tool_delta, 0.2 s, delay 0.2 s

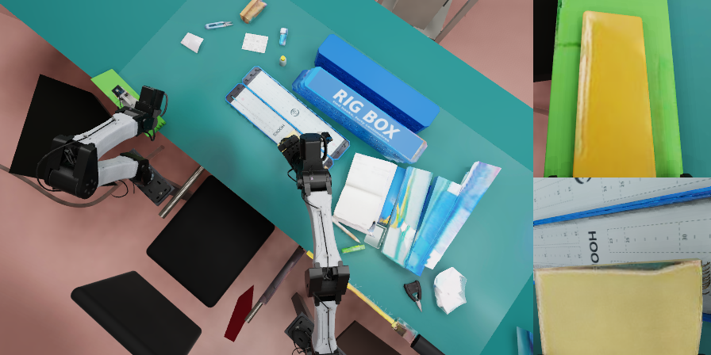R 73 1007 255, -26 80 54, 54 58 -60, 81. L -450 1066 411, -46 76 46, 71 1 71, 66. Camera 1091, -1 99 16, 100 1 0

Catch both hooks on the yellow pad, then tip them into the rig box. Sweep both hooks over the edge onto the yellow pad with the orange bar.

R445524467460506491490 L504500493500499500505
